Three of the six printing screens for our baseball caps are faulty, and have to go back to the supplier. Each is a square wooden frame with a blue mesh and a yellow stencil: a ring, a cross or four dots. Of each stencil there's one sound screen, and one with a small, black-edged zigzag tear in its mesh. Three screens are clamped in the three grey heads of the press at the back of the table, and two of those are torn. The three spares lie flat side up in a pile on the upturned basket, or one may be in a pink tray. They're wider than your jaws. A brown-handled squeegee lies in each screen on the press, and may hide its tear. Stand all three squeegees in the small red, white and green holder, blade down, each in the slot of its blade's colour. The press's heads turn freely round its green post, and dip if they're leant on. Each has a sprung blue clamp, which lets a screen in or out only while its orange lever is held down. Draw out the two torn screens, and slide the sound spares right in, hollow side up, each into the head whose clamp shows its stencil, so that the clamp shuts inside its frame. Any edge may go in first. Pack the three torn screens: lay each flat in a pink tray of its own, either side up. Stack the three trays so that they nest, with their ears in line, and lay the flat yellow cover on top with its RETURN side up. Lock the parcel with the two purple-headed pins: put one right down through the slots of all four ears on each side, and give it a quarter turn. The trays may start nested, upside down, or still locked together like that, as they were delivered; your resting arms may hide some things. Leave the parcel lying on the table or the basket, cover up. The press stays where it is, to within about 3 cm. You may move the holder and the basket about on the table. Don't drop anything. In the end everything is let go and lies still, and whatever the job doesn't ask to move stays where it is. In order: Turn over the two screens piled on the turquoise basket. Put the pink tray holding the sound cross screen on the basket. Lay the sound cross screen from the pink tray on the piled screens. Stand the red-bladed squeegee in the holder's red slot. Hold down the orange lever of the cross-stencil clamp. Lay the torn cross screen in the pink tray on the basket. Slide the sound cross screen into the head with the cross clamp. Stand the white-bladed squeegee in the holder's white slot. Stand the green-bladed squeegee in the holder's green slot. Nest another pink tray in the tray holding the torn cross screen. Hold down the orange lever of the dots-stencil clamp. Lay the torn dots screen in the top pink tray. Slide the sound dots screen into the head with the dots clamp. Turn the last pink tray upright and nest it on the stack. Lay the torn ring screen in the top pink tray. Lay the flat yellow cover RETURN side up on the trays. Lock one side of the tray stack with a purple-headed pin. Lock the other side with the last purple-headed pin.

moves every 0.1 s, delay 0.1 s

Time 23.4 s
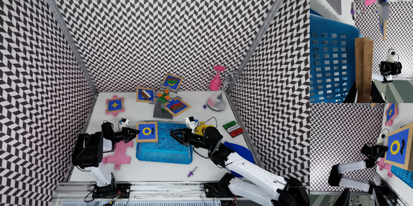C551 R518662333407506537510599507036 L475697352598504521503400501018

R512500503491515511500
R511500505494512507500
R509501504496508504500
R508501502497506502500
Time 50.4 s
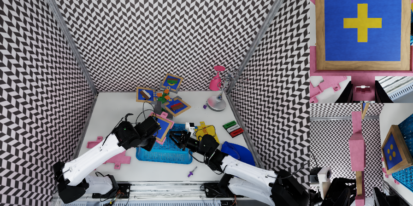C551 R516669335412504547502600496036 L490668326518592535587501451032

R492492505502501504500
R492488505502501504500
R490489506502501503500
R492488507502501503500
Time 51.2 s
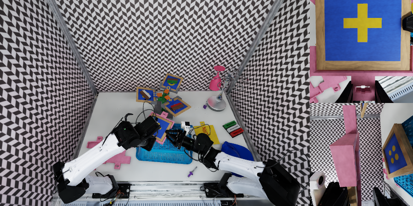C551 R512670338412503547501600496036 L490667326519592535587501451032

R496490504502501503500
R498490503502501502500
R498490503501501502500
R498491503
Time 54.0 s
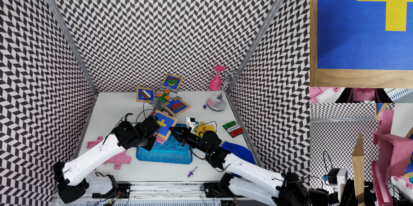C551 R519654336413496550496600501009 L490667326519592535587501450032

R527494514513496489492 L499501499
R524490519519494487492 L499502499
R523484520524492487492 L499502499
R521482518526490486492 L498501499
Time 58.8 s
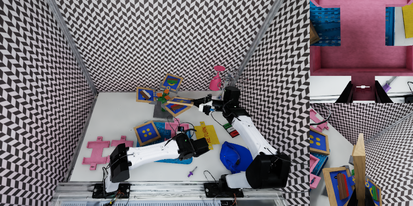C551 R546645370407517533505418557009 L529687322501592540600503492032

R497504488504498497492
R499503489
R500502491
R499502490
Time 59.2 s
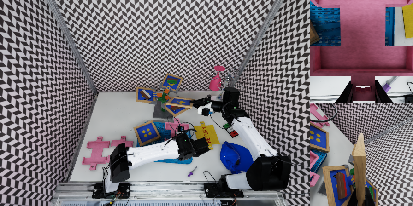C551 R545646369407518533502415552009 L529687322501592540600503492032

R499502490
R499502490497499500492
R499502491
R499502494
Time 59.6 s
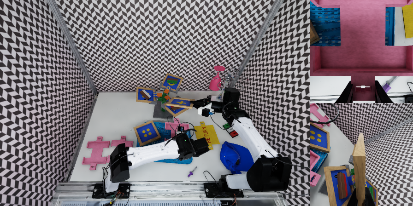C551 R545646368407519533502415553009 L529687322501592540600503492032

R500502497
R500502499
hold
hold
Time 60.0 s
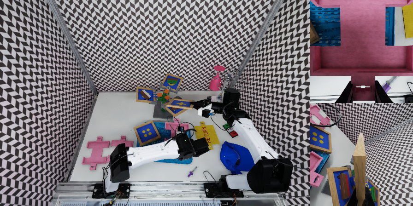C551 R545646367407519532501416554009 L529687322501592540600503492032

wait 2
L500508498
L500514496500501499490
L500516495
L504513496501501497490
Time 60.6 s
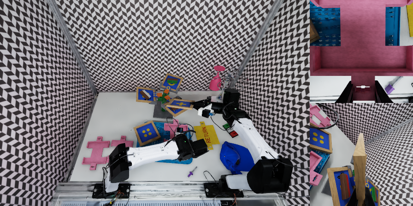C551 R545646367407519532501416554009 L526692321498592539600505492032

L507509497501501496490
L507507498501501496490
L507506498501501497490
L507507498501501497490
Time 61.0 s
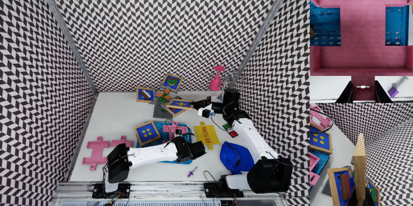C551 R545646367407519532501416554009 L526695321499592540600504492032

L506505498
L505506497
L505507496500501499490
L504506496
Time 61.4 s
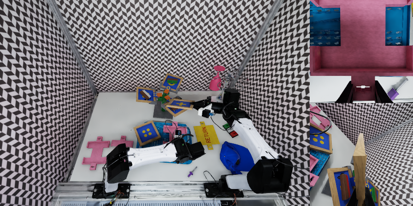C551 R545646367407519532501416554009 L526696321501591540600502492032

L504506496
L504505496
L503505496
L503505496
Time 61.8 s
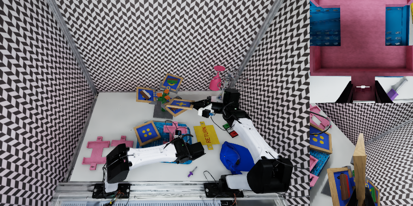C551 R545646367407519532501416554009 L527696321502591541600501492032

L503505496
L503505496
L502505497
L501505498
L500504499
L500504500
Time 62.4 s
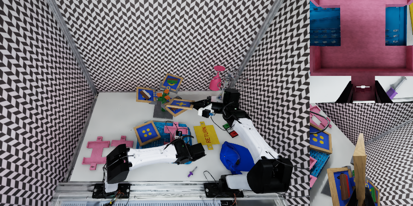C551 R545646367407519532501416554009 L527696320502591541600501492032

L500504499
L500504499
L500504500
L500504500
L500504500
L500504500499500501515
L500504500499500501515
L500503499499500501514
L500497500
L500490501
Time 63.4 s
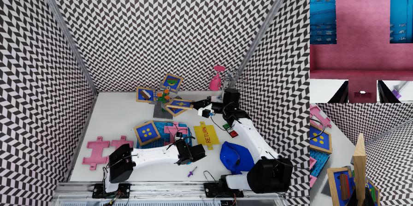C551 R545646367407519532501416554009 L527700320499592539600504491045

L500490502
L500483502
L500477501
L501468501
L501462501
L499465501
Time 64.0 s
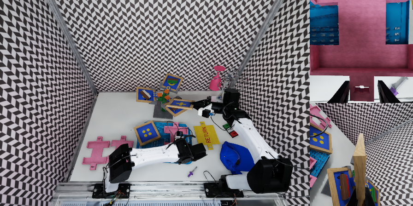C551 R545646367407519532501416554009 L529694320501592539600502492045

L496473500
L493480500
L492482501500501500500
L490480500500504497500
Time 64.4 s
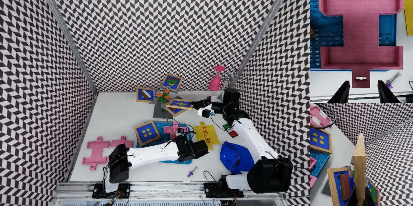C551 R545646367407519532501416554009 L528690320501592539600503491045

L488477498500508494500
L483473496500514490500
L481473496500519488500
L482473496499522486500
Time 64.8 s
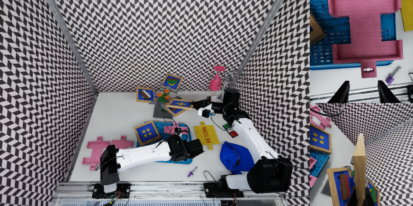C551 R545646367407519532501416554009 L521683318510592538598497481045

L486473496499524485500
L488474495499525484484
L489475494500526484484
L489475493500527484491
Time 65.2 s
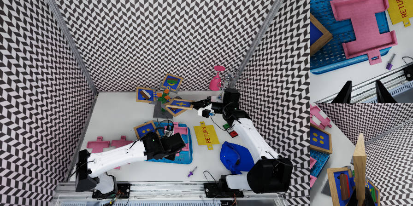C551 R545646367407519532501416554009 L514676317527591532592485464034

L490474492500527484500
L491473491500528484500
L490473490500528484500
L489474489500529483500
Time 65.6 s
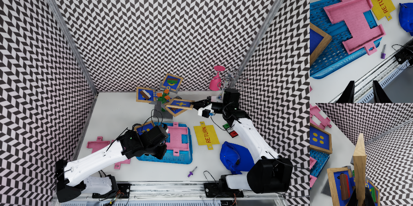C551 R545646367407519532501416554009 L506668315548585522578471444030

L488474487500529483500
L487474485500530484500
L487474482500531484500
L486473481500532484500
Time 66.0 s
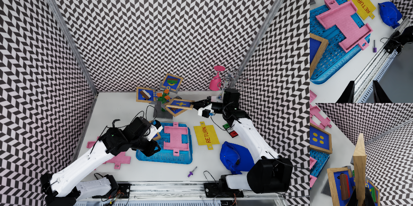C551 R545646367407519532501416554009 L500663315561578511562461432030

L486468480500532482500
L488466479501532480500
L490468478501531480500
L503483477500526484500
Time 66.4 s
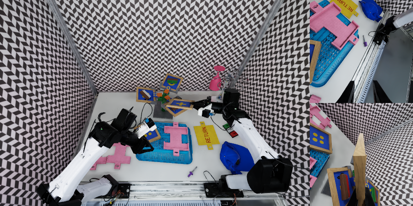C551 R545646367407519532501416554009 L493656312572569492536453420030

L515493478500520487500
R494500492500497500492 L516496483501513490500
R489500485500494500492 L512497490501508493500
R481501473500490500492 L508492498502504493500
